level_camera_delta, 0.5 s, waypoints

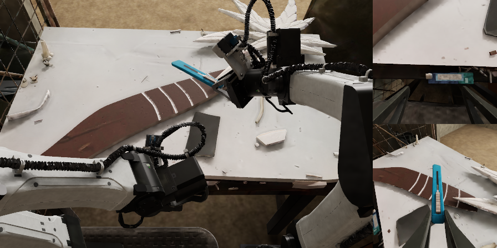R 89 585 491, -64 61 47, 62 5 78, 23. L -70 678 267, -9 89 44, 99 11 -1, 94. Camera 692, 2 84 54, 100 -2 0

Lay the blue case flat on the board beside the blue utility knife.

R433503568506505499477 L520486511508498488499
